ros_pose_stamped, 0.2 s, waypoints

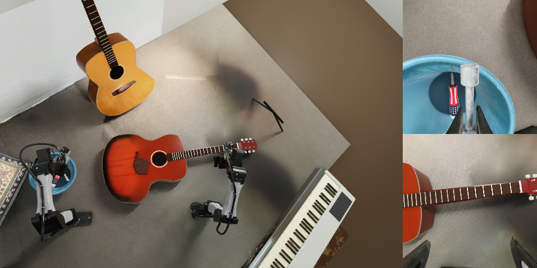R 277 -439 316, 49 1 -87, 1 -100 0, 92. L 280 435 157, 23 -14 -96, -42 -91 3, 14. Camera 7 0 1664, 29 -22 -93, -6 -98 21
right_pose: {position: {x: 0.2774, y: -0.4391, z: 0.3156}, orientation: {x: -0.967, y: -0.007, z: -0.254, w: 0.003}}
right_gripper: {position: 0.0918}
left_pose: {position: {x: 0.2799, y: 0.4354, z: 0.1572}, orientation: {x: 0.968, y: -0.211, z: 0.129, w: 0.044}}
left_gripper: {position: 0.0137}

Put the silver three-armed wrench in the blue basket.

right_pose: {position: {x: 0.2775, y: -0.4391, z: 0.3158}, orientation: {x: -0.967, y: -0.006, z: -0.254, w: 0.003}}
left_pose: {position: {x: 0.2762, y: 0.4545, z: 0.1681}, orientation: {x: 0.965, y: -0.208, z: 0.159, w: 0.037}}
left_gripper: {position: 0.0000}
